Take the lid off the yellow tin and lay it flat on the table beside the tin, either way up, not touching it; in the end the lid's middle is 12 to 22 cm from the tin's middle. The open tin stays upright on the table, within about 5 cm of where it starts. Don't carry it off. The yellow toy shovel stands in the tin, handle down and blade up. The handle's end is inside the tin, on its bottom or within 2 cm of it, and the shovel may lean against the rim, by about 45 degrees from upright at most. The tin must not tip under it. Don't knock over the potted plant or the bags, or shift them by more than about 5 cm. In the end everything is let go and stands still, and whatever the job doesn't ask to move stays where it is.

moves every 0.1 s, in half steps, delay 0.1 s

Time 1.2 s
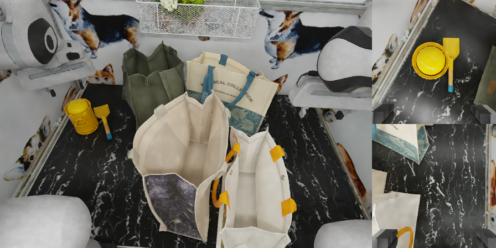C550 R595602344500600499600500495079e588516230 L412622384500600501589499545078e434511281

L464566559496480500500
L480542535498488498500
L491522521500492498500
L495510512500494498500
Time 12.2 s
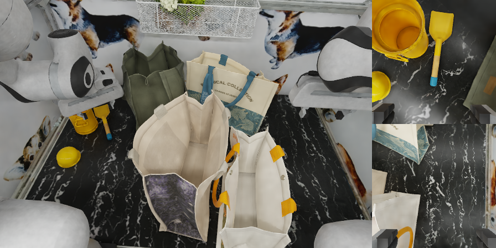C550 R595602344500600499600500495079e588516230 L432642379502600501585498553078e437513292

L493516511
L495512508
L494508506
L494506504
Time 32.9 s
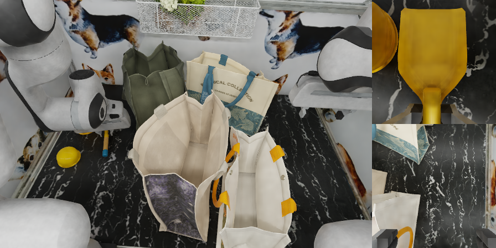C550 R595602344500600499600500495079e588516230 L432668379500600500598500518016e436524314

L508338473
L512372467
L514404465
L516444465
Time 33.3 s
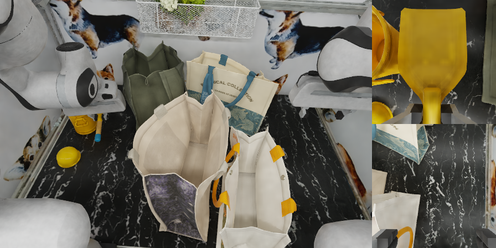C550 R595602344500600499600500495079e588516230 L431650380500600500599500517016e436516301

L516470467
L514484471
L514488473
L512486477
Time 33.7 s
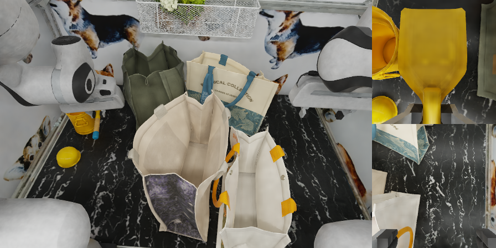C550 R595602344500600499600500495079e588516230 L431647379500600501599500517016e436514296

L512486477
L513484479
L509484483
L505486490
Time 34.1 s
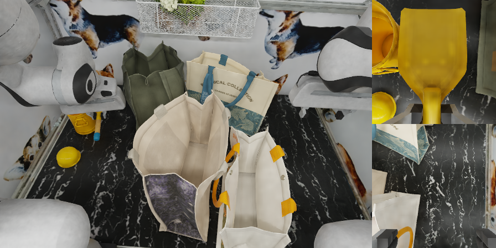C550 R595602344500600499600500495079e588516230 L432646377500600499598500518016e437514294

L500492494
hold
L498504502
L498506504
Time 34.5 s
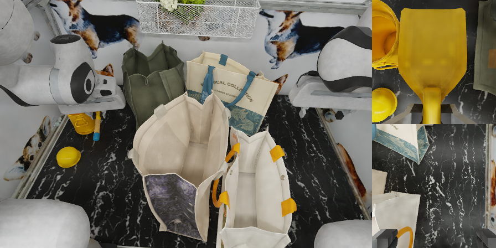C550 R595602344500600499600500495079e588516230 L433644375500600500598500518016e437513291

L498506506
L498506506
L498506506
L498506506
L498506506
L498506506
L489500517504498502500
L478492528510496505500
L448472560525488512500
L422454584537480517500
L397438604550472523500
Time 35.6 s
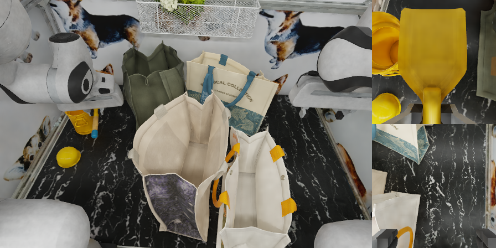C550 R595602344500600499600500495079e588516230 L429642380496600506598503520016e436513291

L386430610556468526500
L398438593554470524500
L419450578548474521500
L440462560541478515500
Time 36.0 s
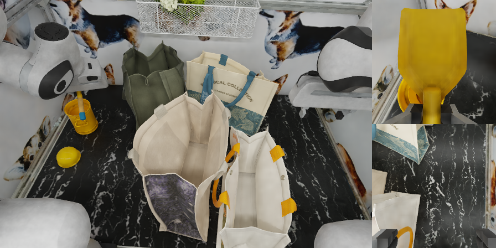C550 R595602344500600499600500495079e588516230 L413632393478593531593510536016e433513292

L454468551539480513500
L463472547539480513500
L469472544539480513500
L469468546543480515500
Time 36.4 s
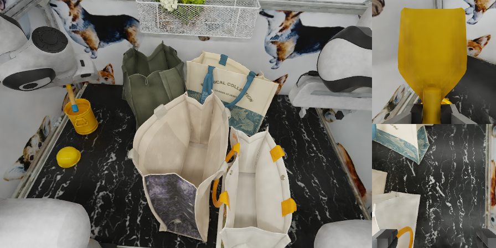C550 R595602344500600499600500495079e588516230 L404627399465582545588511547016e431514293

L465464547545478517500
L461462549550474521500
L459460547554472522500
L471474540550474521500
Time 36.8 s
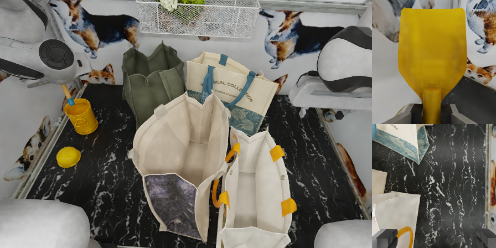C550 R595602344500600499600500495079e588516230 L396621404449563559579507561016e432514295

L482488531545478519500
L499522516533484512500
L512552501521490507500
L523574486510494503500
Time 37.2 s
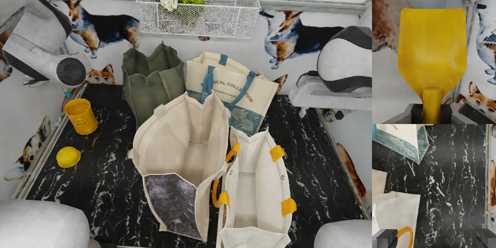C550 R595602344500600499600500495079e588516230 L392620407439547564573502568016e433515297

L529584480506496502500
L530586478
L530586478
L530584478
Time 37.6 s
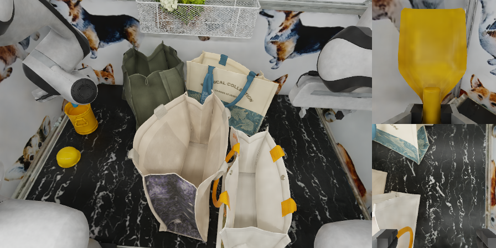C550 R595602344500600499600500495079e588516230 L395631405437544564572501570016e435518304

L528584476
L529578478
L527572478
L525558482
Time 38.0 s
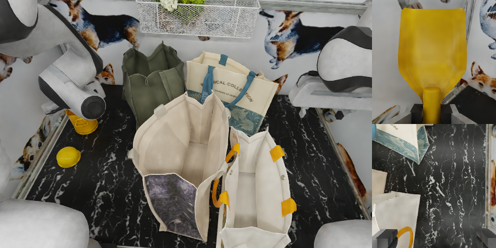C550 R595602344500600499600500495079e588516230 L398643402437544564571500570016e436521311

L521546484
L515528489
L511514491
L508504493
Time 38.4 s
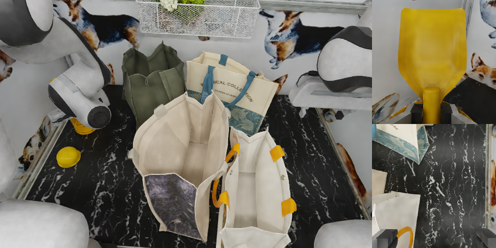C550 R595602344500600499600500495079e588516230 L400650400437544564571501570016e438524315

L508500495
L508500495502500498532
L508500495502500498532
L508500495502500500523
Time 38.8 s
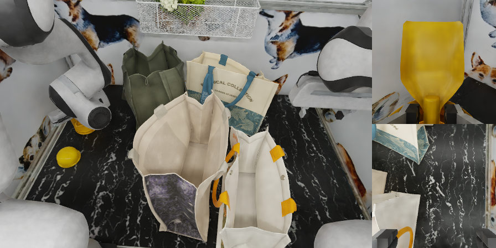C550 R595602344500600499600500495079e588516230 L400650400437544564571500570041e438524316

L506500494502500500506
L504500494500500500506
L504500494500500498505
L504502494498500498505
